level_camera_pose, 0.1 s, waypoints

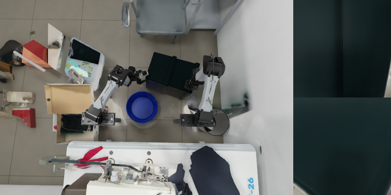R -7 1320 400, 81 54 23, 27 0 -96, 66. L 362 1269 292, 4 100 2, 95 -3 -31, 0. Camera 1705, 0 99 16, 100 0 0
R498830350581554523527500404066 L591817323504600502595497469000

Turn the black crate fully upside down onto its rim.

R496835347579557522528498404067 L590821318503600497595496469000
